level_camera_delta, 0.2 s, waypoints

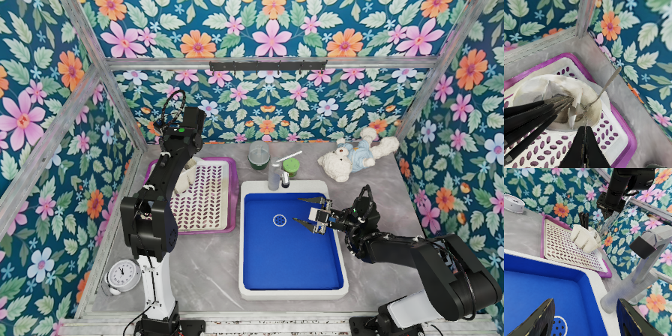R 139 716 411, -93 7 35, 26 -54 80, 60. L -256 674 623, -46 71 53, 58 -22 79, 2. Camera 892, -1 78 63, 100 1 0

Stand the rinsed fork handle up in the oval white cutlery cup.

R500500500500500500501 L505522499494503497498
